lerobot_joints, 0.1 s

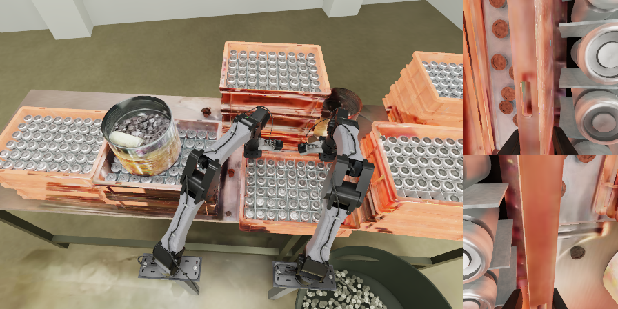R joints -13 122 104 -62 2 -103, 443 -334 95, 16 -6 -99, 99 0 16, 25. L joints -31 135 125 -63 6 59, 441 -55 98, 19 -22 -96, -98 0 -19, 25. Camera -149 15 969, 55 3 -83, 6 -100 1
{"right_j1.pos": -13.0, "right_j2.pos": 122.1, "right_j3.pos": 104.1, "right_j4.pos": -61.7, "right_j5.pos": 1.8, "right_j6.pos": -103.2, "right_grip.pos": 27, "left_j1.pos": -31.4, "left_j2.pos": 134.7, "left_j3.pos": 124.8, "left_j4.pos": -63.4, "left_j5.pos": 5.6, "left_j6.pos": 59.0, "left_grip.pos": 28}

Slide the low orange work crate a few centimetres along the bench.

{"right_j1.pos": -13.6, "right_j2.pos": 120.6, "right_j3.pos": 100.2, "right_j4.pos": -66.6, "right_j5.pos": 2.8, "right_j6.pos": -103.4, "right_grip.pos": 28, "left_j1.pos": -33.1, "left_j2.pos": 132.0, "left_j3.pos": 118.7, "left_j4.pos": -68.0, "left_j5.pos": 8.5, "left_j6.pos": 58.5, "left_grip.pos": 29}
